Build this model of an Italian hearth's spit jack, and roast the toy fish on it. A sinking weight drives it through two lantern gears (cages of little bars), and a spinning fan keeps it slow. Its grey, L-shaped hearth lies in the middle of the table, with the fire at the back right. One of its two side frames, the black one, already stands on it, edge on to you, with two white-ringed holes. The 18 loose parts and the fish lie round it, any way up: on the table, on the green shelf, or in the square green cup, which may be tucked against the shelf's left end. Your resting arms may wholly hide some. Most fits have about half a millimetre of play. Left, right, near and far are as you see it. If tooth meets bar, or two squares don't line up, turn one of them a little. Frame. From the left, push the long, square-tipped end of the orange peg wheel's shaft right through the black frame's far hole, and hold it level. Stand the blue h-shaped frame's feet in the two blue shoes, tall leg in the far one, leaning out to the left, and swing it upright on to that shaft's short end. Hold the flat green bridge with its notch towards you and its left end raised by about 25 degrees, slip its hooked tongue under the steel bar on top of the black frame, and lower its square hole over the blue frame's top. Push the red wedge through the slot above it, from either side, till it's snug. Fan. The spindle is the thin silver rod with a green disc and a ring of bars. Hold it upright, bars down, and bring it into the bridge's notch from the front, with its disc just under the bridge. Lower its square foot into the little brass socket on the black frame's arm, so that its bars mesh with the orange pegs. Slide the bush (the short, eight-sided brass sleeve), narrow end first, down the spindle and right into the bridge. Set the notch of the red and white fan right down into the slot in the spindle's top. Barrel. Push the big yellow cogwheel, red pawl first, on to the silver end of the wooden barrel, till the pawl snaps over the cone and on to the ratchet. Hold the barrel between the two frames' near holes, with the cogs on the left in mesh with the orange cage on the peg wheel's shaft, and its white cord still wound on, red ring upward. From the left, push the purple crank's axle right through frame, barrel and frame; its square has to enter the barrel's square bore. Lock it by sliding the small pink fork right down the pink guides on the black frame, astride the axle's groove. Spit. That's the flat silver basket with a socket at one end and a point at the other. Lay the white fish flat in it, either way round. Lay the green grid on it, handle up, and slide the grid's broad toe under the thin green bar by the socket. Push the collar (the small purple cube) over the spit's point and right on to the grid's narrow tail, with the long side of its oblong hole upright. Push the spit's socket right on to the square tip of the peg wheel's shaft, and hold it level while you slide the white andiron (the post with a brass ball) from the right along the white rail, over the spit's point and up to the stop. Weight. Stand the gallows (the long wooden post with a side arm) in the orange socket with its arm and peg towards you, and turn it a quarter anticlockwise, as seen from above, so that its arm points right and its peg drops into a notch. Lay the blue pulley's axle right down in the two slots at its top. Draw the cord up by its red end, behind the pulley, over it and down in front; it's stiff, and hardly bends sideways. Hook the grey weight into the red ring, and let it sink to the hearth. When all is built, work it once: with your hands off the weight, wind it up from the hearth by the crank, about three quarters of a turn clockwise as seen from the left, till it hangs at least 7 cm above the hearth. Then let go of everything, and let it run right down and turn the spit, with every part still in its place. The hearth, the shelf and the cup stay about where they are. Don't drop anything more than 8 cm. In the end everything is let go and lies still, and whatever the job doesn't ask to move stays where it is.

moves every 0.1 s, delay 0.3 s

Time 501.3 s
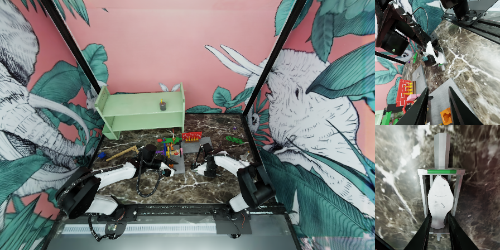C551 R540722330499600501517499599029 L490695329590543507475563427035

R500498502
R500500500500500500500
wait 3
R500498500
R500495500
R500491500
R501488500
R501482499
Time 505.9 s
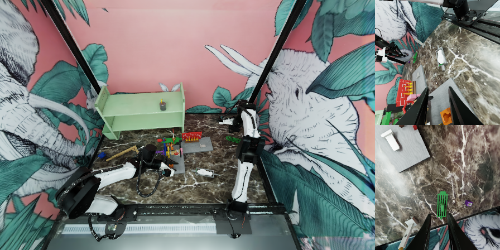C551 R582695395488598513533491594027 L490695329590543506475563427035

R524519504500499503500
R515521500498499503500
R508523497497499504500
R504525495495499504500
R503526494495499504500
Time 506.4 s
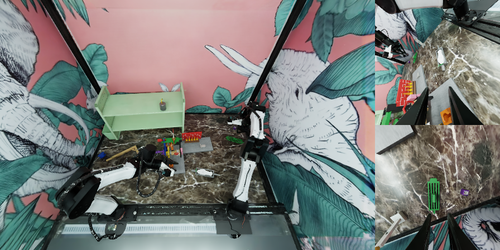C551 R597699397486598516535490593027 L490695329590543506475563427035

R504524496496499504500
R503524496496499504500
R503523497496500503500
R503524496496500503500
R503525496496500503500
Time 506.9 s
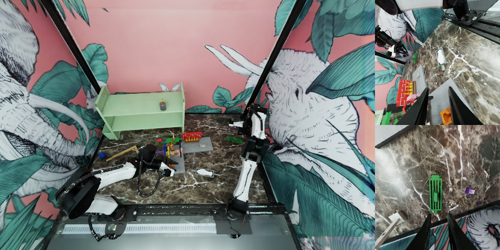C551 R599703395484598513535494593027 L490695329590543506475563427035

R503523497496500503500
R503519499497500502500
R501516500498500502500
R500515501
R500513501
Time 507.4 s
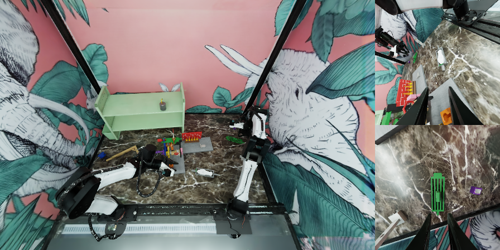C551 R600706394482598510535497594027 L490695329590543506475563427035

R500513501
R500513500
R500511499
R501506499
hold
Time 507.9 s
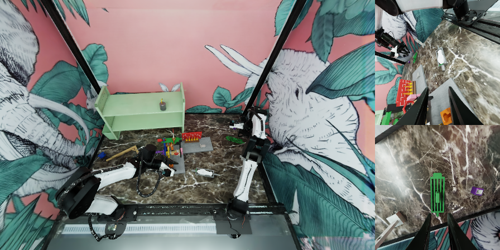C551 R600708394482598510535497594027 L490695329590543506475563427035

hold
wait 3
R497505501501499500500
R493510502501499501500
R491516502502498501500
R492512505504498500500
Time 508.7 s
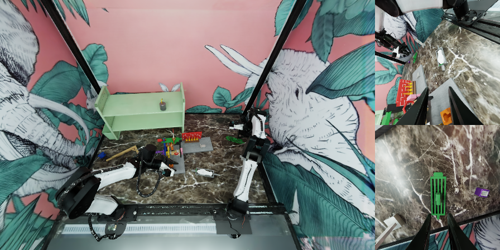C551 R600710394481598509535499594027 L490695329590543506475563427035

R494504507506499499500
R495495510508499498500
R495490511508499498500
R495488511507499498500
R494491510506499498500
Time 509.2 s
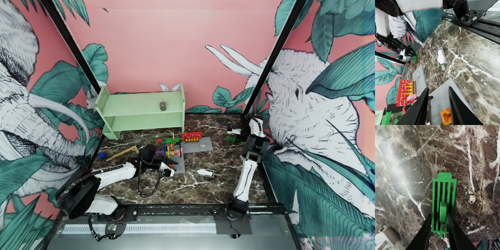C551 R598722392478597504535504594027 L490695329590543506475563427035

R494494508505499498500
R494496506504499498500
R493498507503499499500
R493498507503499499500
R493498506503499499500
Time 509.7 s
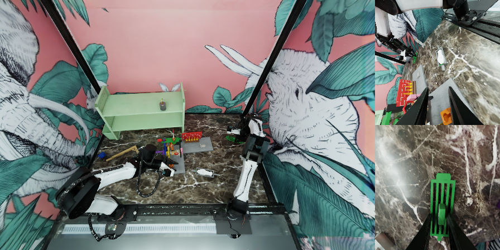C551 R598723393478597508535500594027 L490695329590543506475563427035

R493498506503499499500
R493498505
R493498505
R493498505
R493498505
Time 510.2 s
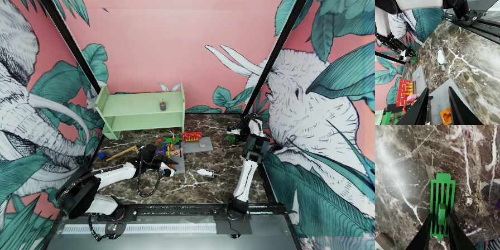C551 R598723393478597509535499594027 L490695329590543506475563427035

R493498505
R493498505502499499473
R493498505502499499473
R493498503501499499489
R495498502501500499491
R496498502501500499491
R497498501500500499491
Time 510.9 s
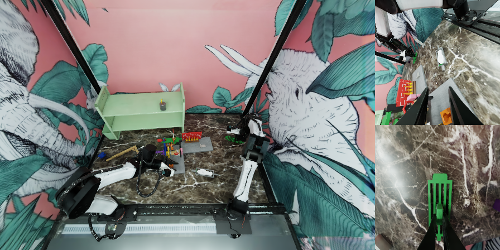C551 R597722394479597510534497594009 L490695329590543506475563427035

R498487500
R498475500
R498464500
R500457499
R501468495
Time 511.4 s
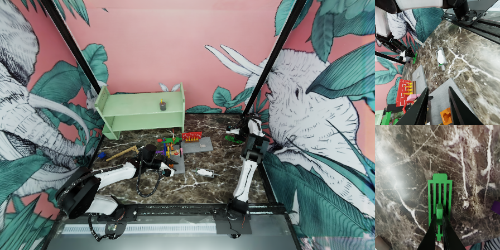C551 R597722395479597511533497594009 L490695329590543506475563427035

R500482491497501501491
R499492490496501501491
R500494492497501501491
R501494494
R502494495
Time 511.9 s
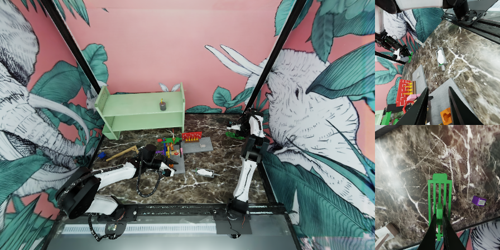C551 R596712397479597513533495594009 L490695329590543506475563427035

R502494497
R501494499
R501496500
hold
hold
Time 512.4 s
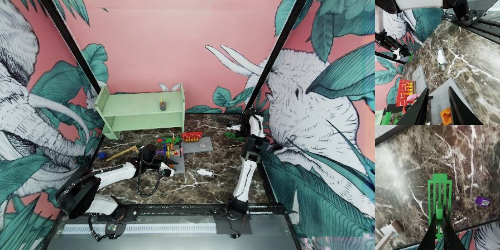C551 R596712395479597511533497594009 L490695329590543506475563427035

hold
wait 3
R487495497 L505500501498499504500
R473490493500499499491 L510501503496497509500
R465487491 L514501505495495512500
R458479492503497498491 L513499506494493514500
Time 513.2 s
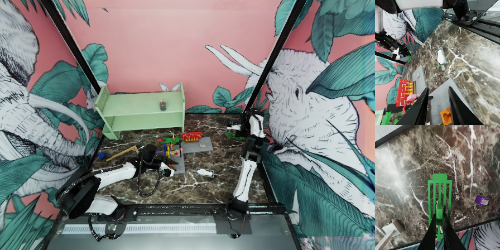C551 R595711395479597510533498594009 L490695329590544506474563427035

R459476491504497498491 L509501505494491516500
R464480488503498498491 L507502503493491517500
R466484485503498498491 L505504502494491518500
R466488482503499498491 L504507501495491519500
R466490481503499498491 L502508500495491519500
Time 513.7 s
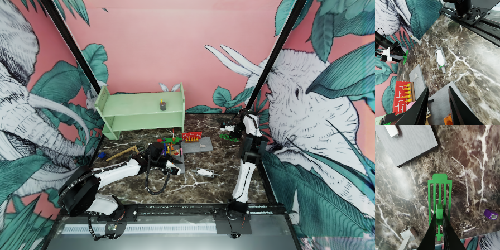C551 R581708389477597506530501595009 L497693329584554507469557424035

R467490480503498498491 L501511500497491519500
R468491479504498498491 L501513500498491520500
R471494477503499498491 L500515500499491519500
R472496474503499498491 L500516500500491519500
R473497473503499498491 L498517500502491519500
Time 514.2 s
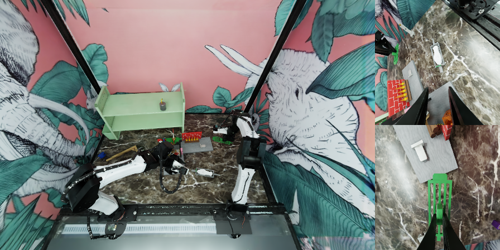C551 R567704380477597505527502596009 L501694328571570509464547420035

R475498473503498498491 L498516500503492518500
R476500472503498499491 L497512501503493516500
R477502470504498499491 L496508502504493514500
R479504469503499499491 L495504503504493511500
R480505468503499499491 L496503502504494510500
